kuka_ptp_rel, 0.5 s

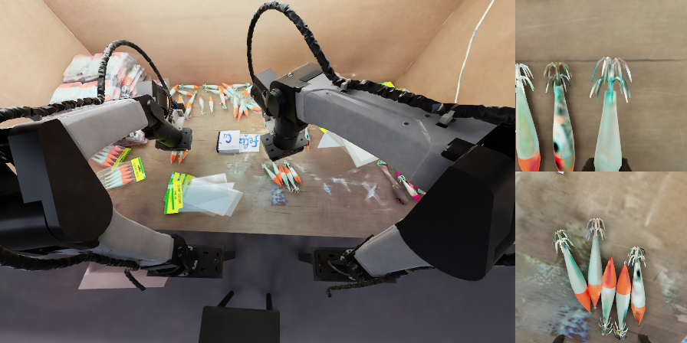R joints 35 101 82 -67 1 13, 279 -37 111, 6 2 -100, 38 -93 0, 42. L joints 9 99 63 -40 3 10, 346 275 51, 24 -1 -97, -3 -100 0, 14. Camera 29 6 568, 40 4 -91, 2 -100 -4

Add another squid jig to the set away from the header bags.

R: PTP_REL {A1 0.06, A2 0.98, A3 -4.16, A4 7.27, A5 0.38, A6 1.18}
R: GRIP(33.6)
L: PTP_REL {A1 0.83, A2 0.68, A3 -0.90, A4 1.25, A5 -0.12, A6 -0.32}
L: GRIP(0.0)
